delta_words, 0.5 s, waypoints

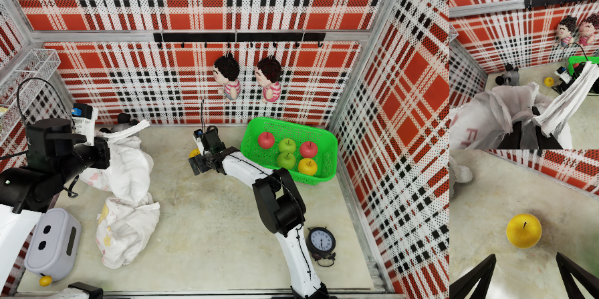R -78 810 624, -36 74 57, 85 0 53, 91. L -309 508 447, 11 49 86, 99 1 -13, 16. Camera 889, 0 77 64, 100 0 0

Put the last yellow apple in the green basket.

R left 32 down 48 away 44 tipaway 1 open 1 L right 0 close 16
